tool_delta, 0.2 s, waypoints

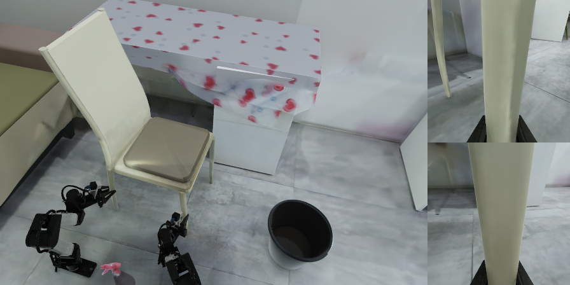R -76 1268 688, 44 3 90, 90 -5 -44, 24. L -454 1252 814, 83 0 55, 55 3 -83, 27. Camera 1453, 4 73 68, 100 -5 0

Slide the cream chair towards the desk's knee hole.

R506511524505503505476 L486531498500497493473
